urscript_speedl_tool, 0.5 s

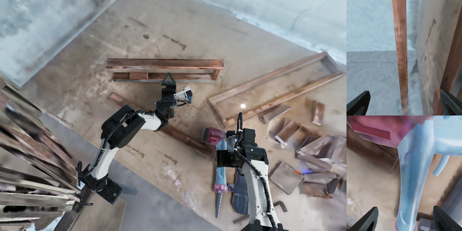R 225 860 163, -18 97 14, 98 18 2, 74. L -20 816 546, 2 -3 100, -2 100 3, 94. Camera 955, 0 92 40, 100 0 0

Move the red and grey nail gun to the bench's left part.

speedl(in_tool([-0.010, 0.006, 0.056, 0.02, 0.00, 0.00]), a=5) # right
rq_move(47) # right
speedl(in_tool([0.000, 0.000, 0.000, 0.00, 0.00, 0.00]), a=5) # left
rq_move(0) # left
